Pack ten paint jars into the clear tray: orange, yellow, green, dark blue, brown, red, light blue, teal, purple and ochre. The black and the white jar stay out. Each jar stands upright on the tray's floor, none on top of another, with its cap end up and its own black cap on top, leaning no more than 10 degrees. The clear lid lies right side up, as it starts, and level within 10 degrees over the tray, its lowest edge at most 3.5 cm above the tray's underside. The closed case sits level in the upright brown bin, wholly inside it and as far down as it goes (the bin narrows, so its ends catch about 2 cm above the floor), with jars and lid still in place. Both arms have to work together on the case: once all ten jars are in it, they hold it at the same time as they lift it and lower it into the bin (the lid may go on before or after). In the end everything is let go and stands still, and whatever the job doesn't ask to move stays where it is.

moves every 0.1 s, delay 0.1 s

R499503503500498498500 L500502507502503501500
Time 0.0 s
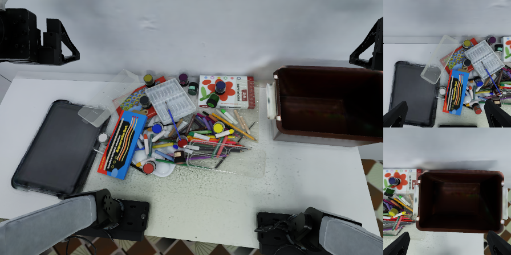C568 R575561308502588548600501494095 L433563314501589546600502495095

R498505506501496497500 L499504514504505502500
R487517509500488494500 L496518526505511504500
R475528511500480491500 L494530537506516505500
R456538508500471489500 L492550542504520506500
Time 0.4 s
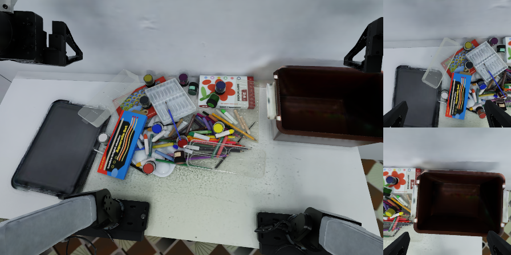C568 R572567310501589545600497503095 L432569318501588547599505488095

R446541504501466487500 L488561545504521506500
R441541498504463486500 L488568539505523506500
R442543494505462486500 L488568535507524506500
R445544487506462487500 L490567525507523505500
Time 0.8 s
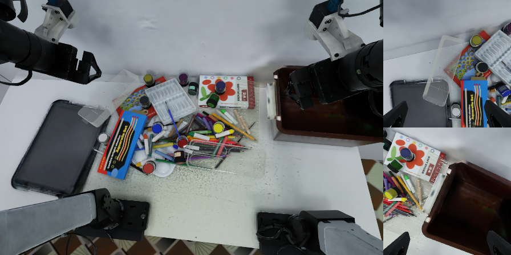C568 R551585307494591540590487543095 L428594326506591542595508470095

R447545483507462487500 L491565518507522504500
R451546476508461488500 L494554509505517502500
R454547472508461488500 L496543503504513500500
R461547467508461489500 L498523507504509499500
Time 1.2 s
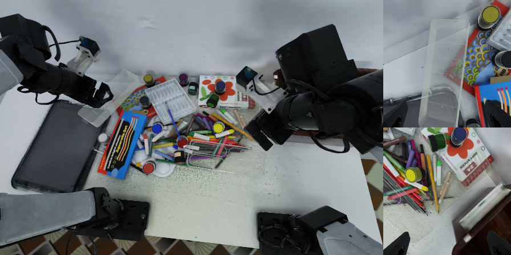C568 R535601298489592537565478573095 L425614326510591539589509456095

R465546464509462489500 L500512510503506499500
R474541463508466491500 L502508513501505498500
R480534465507470493500 L504510512499504497500
R487519479505480497500 L504507510499503497500
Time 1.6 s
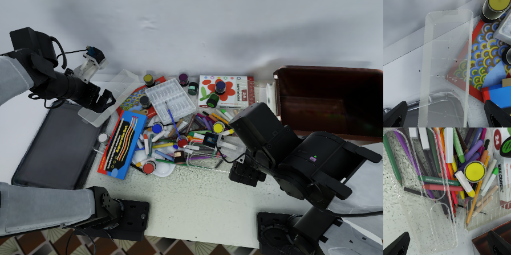C568 R524620281485593534523470592095 L424621327512592538587509451095

R491509489504487498500 L504501510500503497500
R495505500501495498500 L503495509502502497500
R499507504498499496500 L503494508502502497500
R502509502496500494500 L504495506502502497500
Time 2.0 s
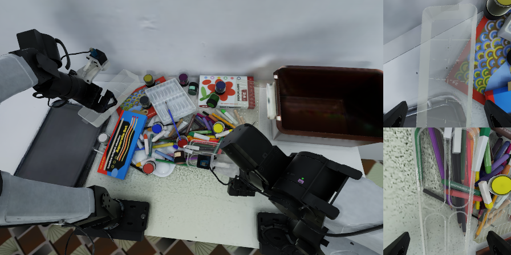C568 R521623278483592534514468594095 L424623328512592537587508451095

R502507502497500495500 L504495505501502497500
R500499503 L504495505501502498500
R498496504 L504496505501502498500
R498495504 L504496505501502498500
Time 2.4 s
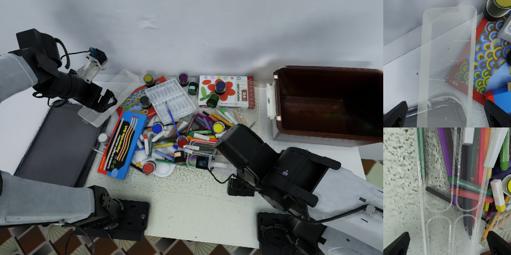C568 R522626278487594531512471595095 L424622328512592537587508451095

R499495503 L503496504501502498500
R499496503 L503496504501502498500
R499496503 L503496504501502498500
R499496503 L503496504501501497500
R499496502 L503496504501501497500
R500496502 L503496504
R500496502 L504497503
R500496502 L504498503
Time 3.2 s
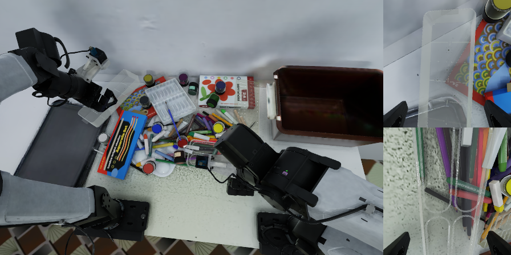C568 R522626278487594531512470595095 L424622329513592538587508451095

R499496502 L503498503
R499496502 L503498503
R500496502 L503498503
R500497501 L503497503
R501498501 L503497503
R501498501 L503497503
R501498501 L503497502
R500498501 L503497502
R501498501 L503497502
R500498501 L503497502
L503497502
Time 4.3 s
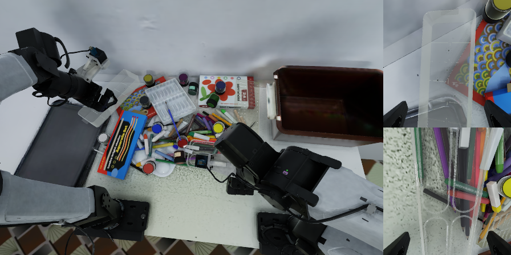C568 R522626278487594532512470595095 L424622329513592538586508450095

L503498502
L502499501
hold
hold
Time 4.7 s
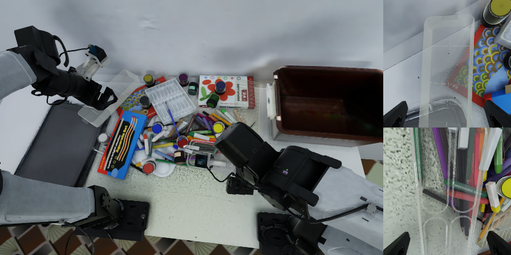C568 R521625279487594532512470595095 L425621330515591539586507450095

R502500499
R502500499
hold
hold
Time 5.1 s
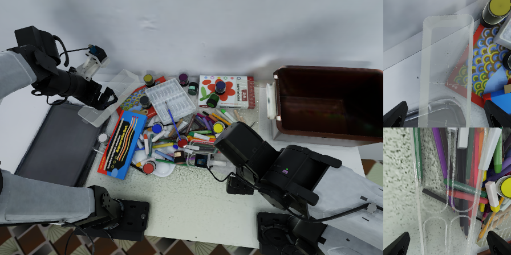C568 R522625279487594531512470595095 L425621330515591538586507450095

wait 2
R499503500498502499500 L500503502499501500500
R499505500497504499500 L501505505
R498509501495505497500 L502510507497502500500
R499511501495505496500 L502513507496502499500
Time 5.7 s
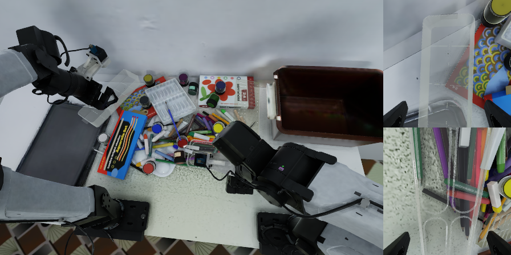C568 R522627279490595529512472595095 L425623331516592536586505450095

R500514504493505495500 L504519508495503499500
R501515506493505494500 L505524507493503498500
R502514506494505494500 L506523505494503498500
R502513503495504495500 L505519503495502499500
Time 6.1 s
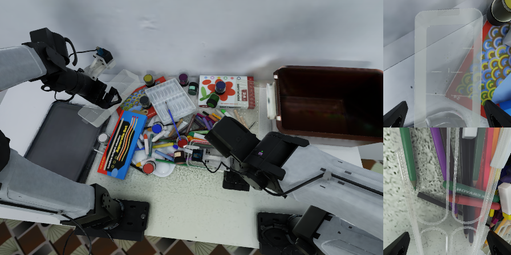C568 R522631280497597523513478597095 L426629333518594530585500448095

R502508501497503498478 L504510501497501500474
R501504500498503499478 L502503502499501500474
R500501500499502500488 L501500502500500500486
R500501499500502500493 L500501500500500500491
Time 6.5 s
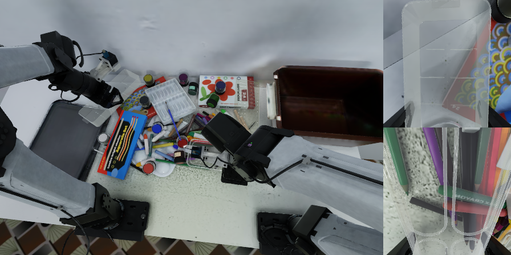C568 R522633282500598520514480597081 L427632333520594527584498446078

R502501497499502500493 L502500496498500500491
R503500495498502499493 L503498492496500499491
R507498494498500499490 L503479492496500499490
R511497493498499499490 L502460494497500499490
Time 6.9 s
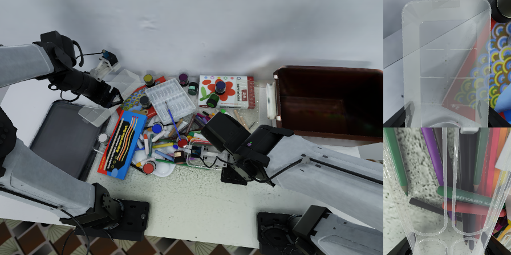C568 R522633281501598520515480597081 L427632333520595526584497446078

R516497496500500501490 L505455493500500500490
R520497497501501502490 L508456488502499501490
R518503494 L524468466500500501490
R512508491498500500490 L537478449
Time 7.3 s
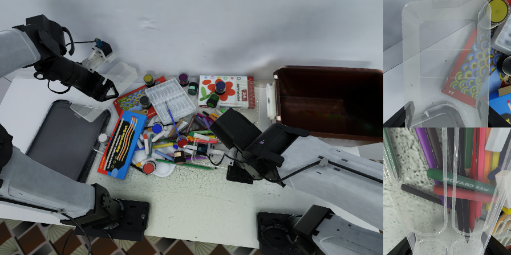C568 R527631283500598522518478596081 L429619332520594527584498446078

R506508491498499499514 L548487431496500500490
R503506493498499500512 L549490425495499501490
R506504489497500498509 L546492428496497502490
R510504484494501497500 L543494431497495503490
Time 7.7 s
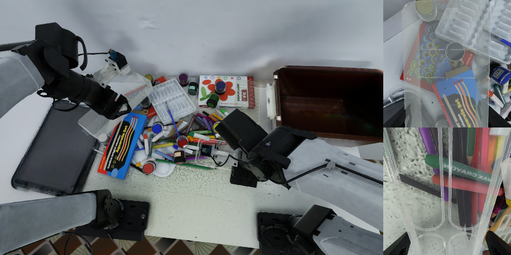C568 R528632282501598521517479596092 L445614313522594524581496441078

R511489475494502497500 L541499432498492503490
R511474468495502497500 L539502434498490504490
R504459473496509504500 L539505437500488503490
R497453481497515510500 L538507441501486502490
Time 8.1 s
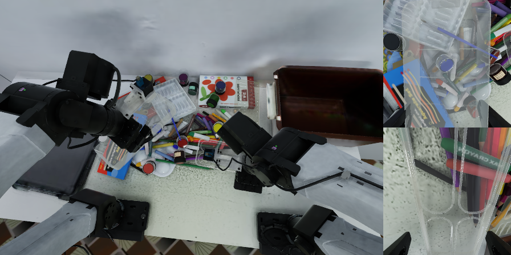C568 R530627278503598519517481597092 L464611292523594525577498437078

R498448495495530517468 L541510443502487500490
R501445503492541523468 L543510446502487498490
R506443510492549527482 L547513445502489497490
R506443512493551531500 L550515445502489495490
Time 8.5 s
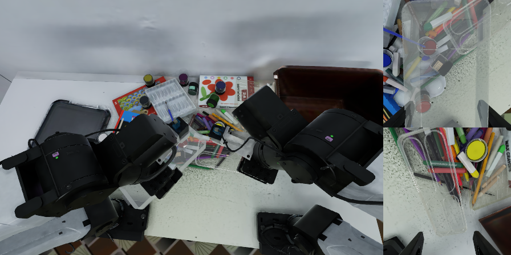C568 R530608281491597522547484587061 L482612269526594522571497430078

R509451509494550532500 L550520446503492496490
R511456508494549533500 L550520447504494496490
R512467505497541529500 L542520462504495494490
R511474503499534525500 L536519474504495492490
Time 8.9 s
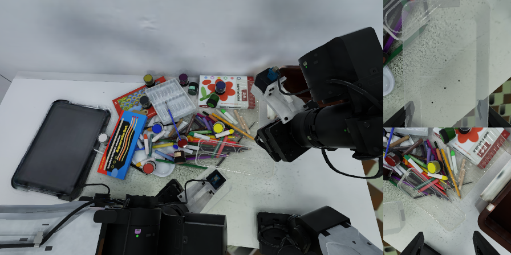C568 R538592288477593530587505550061 L496622247521596519565501424078

R504484499500521518500 L524522493504494491490
R499490498500512513500 L514528502505494493490
R494494498500505509500 L503528508505495496490
R494496499500502506500 L496524510506496499490
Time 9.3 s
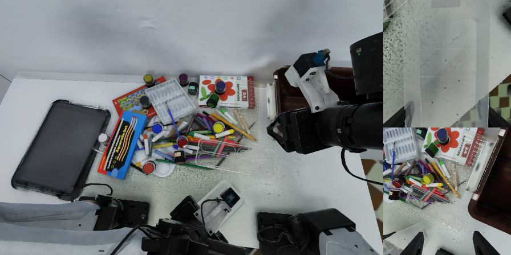C568 R542587289472589536595518527061 L502631241523595519567499426078

R494496499500501505500 L498513510506497498514
R494496499500500505500 L497508508505497499512
R494496499501500504500 L495506508504498500509
R494496500501500504500 L494504508504498500500
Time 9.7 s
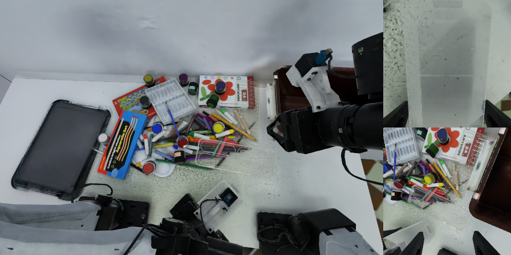C568 R542587289472589536595519526061 L503633241524595521568499426090

R494497500501500504500 L488495510505498504500
R494497500501500504500 L482487511506498507500
R494497500501500504500 L486470510505497505500
R494497500501500504500 L494455508503497500500
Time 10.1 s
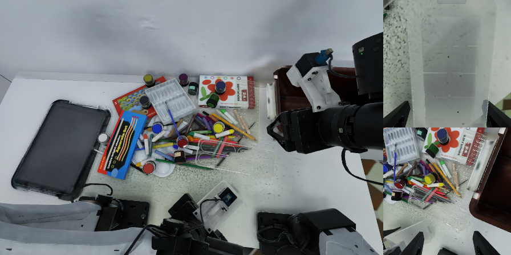C568 R542587289472589536595520526061 L501631242520596521568502426090

R494497500501500504500 L492449520500488502460
R495497500501500503500 L483453533498479507460
R496497500 L474464557494464511473
R498498501 L468472570490454512494
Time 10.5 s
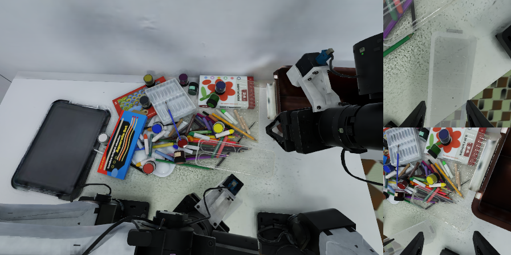C568 R541587289470588536594522525061 L504616247520596520576497436049

R499498501 L460492575488449511500
R499499501 L456510571487448509500
R499499501 L454525554488457510500
R499499501 L458529541489465509500
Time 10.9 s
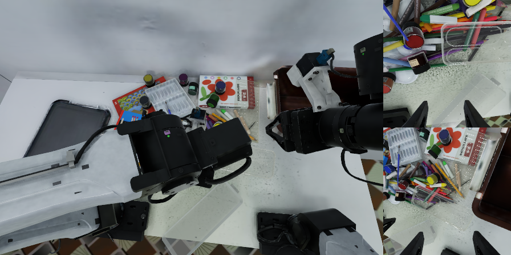C568 R541587289470588536594522525061 L493613276502599512600499493045

R499499501 L473526523492479509500
L486523512494488509500
L493517505496495508500
L496511504498497506500
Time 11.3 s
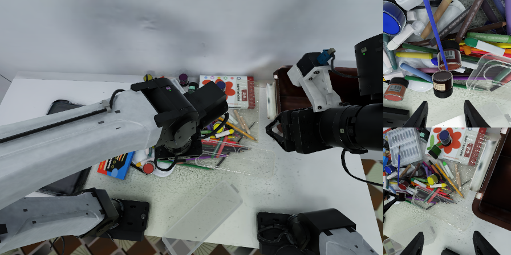C568 R541587289469588537594522525061 L487621282492600502599508510045

L497503503501498503500
L496500503502498502500
L495499503502498502500
L494499502502498503500
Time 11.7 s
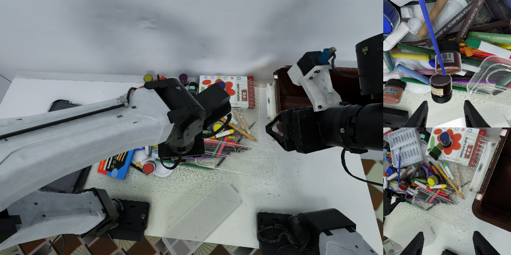C568 R541586289469588537594522525061 L488622282492600501599508510045

L494499502502498503500
L494499502502498503500
L494500502502498503500
L493500502502498503500
L493500502501498503500
L494500502501499503500
L494500502501499503500
L493500502502499503500
L493500502501499503500
L493500501501499503500
L493500501501499503500
L493500502501499503500
L493500501501499503500
L493500501501499503500
L493500501501499503500
L493500501501499503500
L493500501501499503500
L493500501501499503500
L494500501501499503500
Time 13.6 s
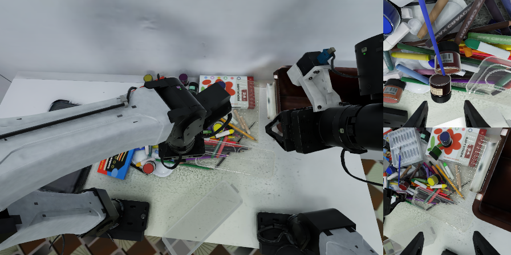C568 R541586289469588537594522525061 L488622282491600501599508511045

L495500501
L496501501
L498501501
L498501500
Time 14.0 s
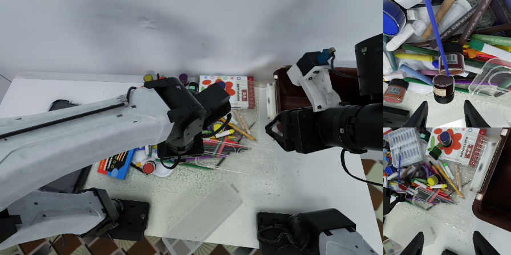C568 R541587289469588537594522525061 L487622283490599501599510512045

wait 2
L498502500
L499503500
L498509499498499504500
L497515499495498506500
L496523498493498509500
L496524498492498510500
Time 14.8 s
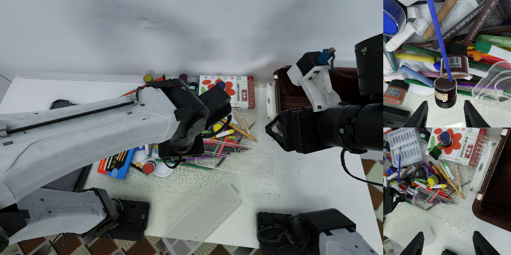C568 R541587289469588537594522525061 L486625282485599498598515512045

L497520498494499508500
L498515499495499506500
L499508500498499503500
L500504501
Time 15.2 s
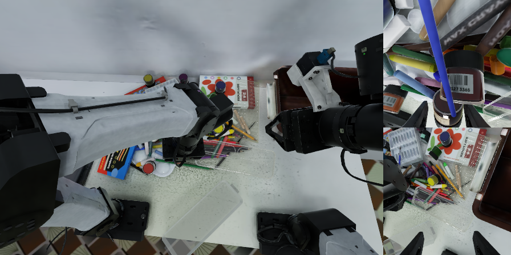C568 R541587289469588537594522525061 L484632281475596491596526512045

L501501501500499500481
L501501501500500500481
L501501501500500500490
L501501501500500500494
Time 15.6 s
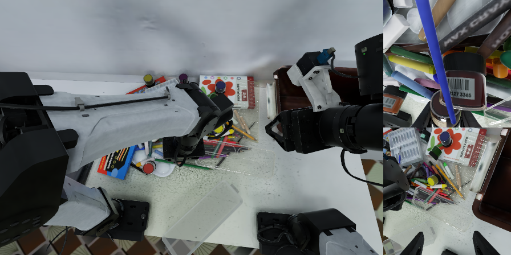C568 R541587289469588537594522525061 L484632281475596490596526512033

L501501501500500500494
L501500500500500500494
R499501500499503502500 L500492500502500496504
R499503499499506504500 L500484500505500493500
R496505495499513509500 L502469497507499487500
R494504492500518512500 L502458493508498483500
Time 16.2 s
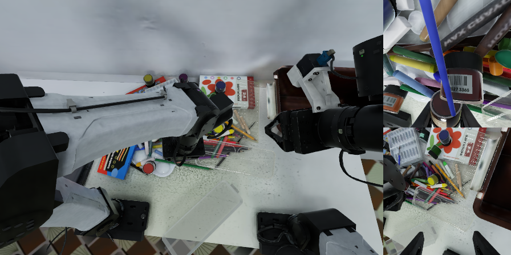C568 R541588288469588537595525521061 L485628282480598494597520513033

R489501491502523517500 L505457485499492483500
R485498492503525520500 L506462476487487485500
R480497496502526523500 L511466475476480484500
R476494500501526525500 L519462477471475481500
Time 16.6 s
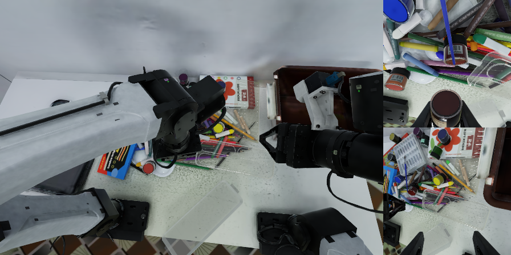C568 R537590282462581544591541504061 L487616280498600491597504524033

R471492506500526528500 L524461482468471478500
R468490509500526530500 L527463484466470477500
R462486512498524532500 L528470488465470476500
R458482515497522535500 L530474493464470475500
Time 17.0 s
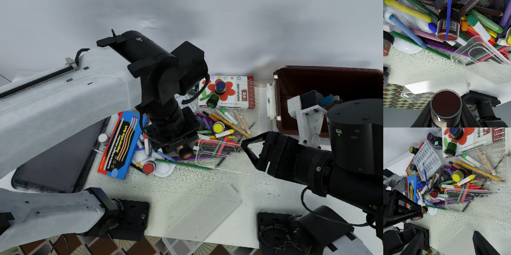C568 R527591279450572548579561490061 L492607280521594472587495550033

R456482516496519533500 L528479501467471475500
R456485515494516531500 L526483507469472475500
R463489514495512522500 L519489508476478479500
R471493515495509514500 L513495507481482484500
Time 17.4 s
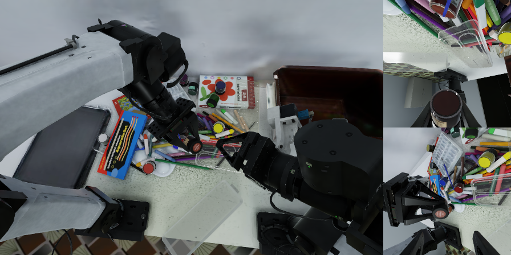C568 R513591277436561547557578477061 L497603283549577459566498575033

R480498517496507506500 L509497502487489489500
R485502518496506500500 L507496499491494492500
R490501516498505499500 L507495496494497493500
R493496514501504499500 L506496495495498494500
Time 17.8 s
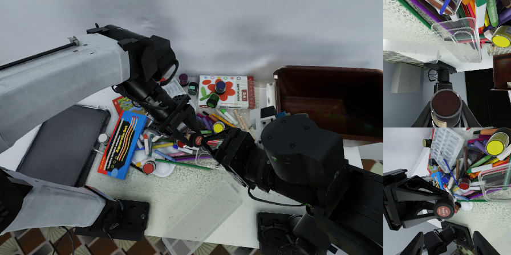C568 R507595279436564543554577466061 L498603286559569458557501582033

R496489512504504501500 L505496495496498495500
R497484512506503503500 L505497495496499495500
R497484512506503502500 L504497495496499495500
R498484511505503502500 L504497495496499495500
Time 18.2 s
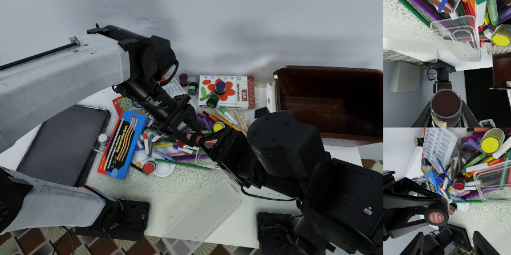C568 R506597280438566541556575464061 L498603286560568458557501582033

R498485511505503502500 L504497495496499495500
R498486511505503502500 L504497495496499495500
R499487511505503502500 L504497495496499496500
R499487511505503502500 L504497495496499496500
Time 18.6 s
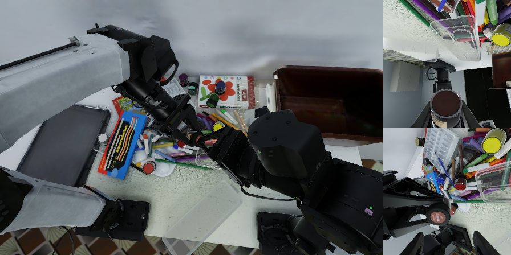C568 R506597280437566541555575464061 L498603286560568458556501583033

R499487511505503502500 L504497494496499496500
R498487510505503502500 L504497494496499496500
R499487510505503502500 L504497495496499496500
R499488509504503501500 L504497495496499496500
R500489509504503501500 L504497494496499496500
R500489508504503501500 L504497494496499496500
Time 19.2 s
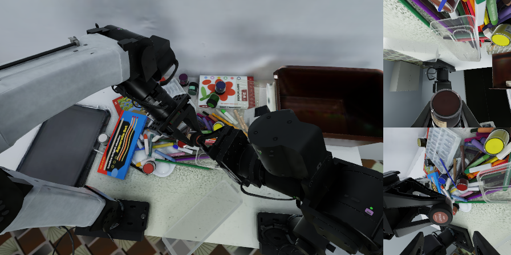C568 R505596280437565542555576465061 L498603286560568458556501583033

R500491508503503501500 L504497495496499496500
R500491508503503501500 L504497494496499496500
R500491508503503501500 L504497494496499495500
R500491508503503501500 L504497495496499496500
R500491508503503501500 L504497495496500495500
R500492507503502501500 L504497495497500495500
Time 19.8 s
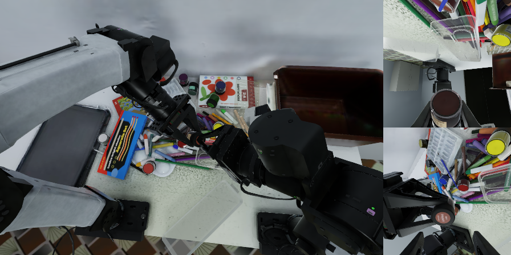C568 R505595281437565543554576465061 L498603286560568458556502583033

R500495505 L504497495497499496500
R500498502 L504496495497499496500
L504496495497500495500
L504496494497500495500
